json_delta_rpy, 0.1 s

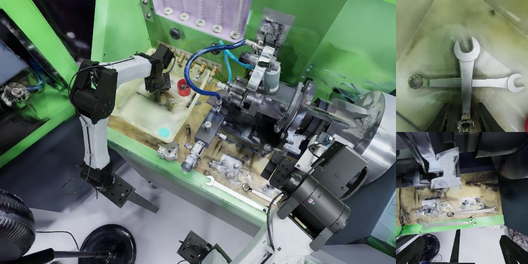R 283 -270 307, 48 2 -88, 2 -100 -1, 95. L 438 319 20, 22 22 -95, 68 -73 -2, 37. Camera 45 -152 853, 34 23 -91, 56 -83 0

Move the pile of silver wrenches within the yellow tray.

{"left": {"position": {"x": -0.3, "y": -0.3, "z": -2.7}, "rotation": {"roll": 0.0, "pitch": 0.3, "yaw": 0.0}, "grip": 0.37}}
